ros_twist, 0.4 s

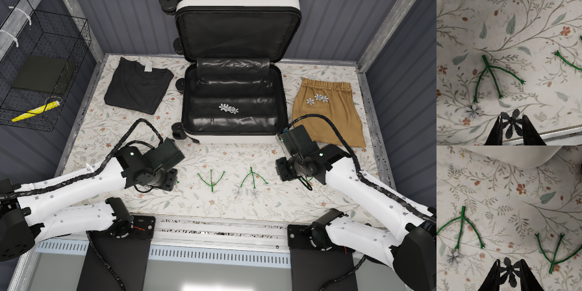R 199 -193 90, 35 11 -93, 35 -94 2, 21. L 141 180 83, 28 -6 -96, -21 -98 0, 22. Camera -144 1 862, 47 2 -88, 6 -100 0

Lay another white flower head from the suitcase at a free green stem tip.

right_twist: {linear: {x: -0.054, y: 0.025, z: -0.067}, angular: {x: -0.02, y: -0.02, z: 0.22}}
right_gripper: {position: 0.018}
left_twist: {linear: {x: -0.033, y: 0.016, z: -0.059}, angular: {x: 0.01, y: -0.01, z: 0.04}}
left_gripper: {position: 0.018}
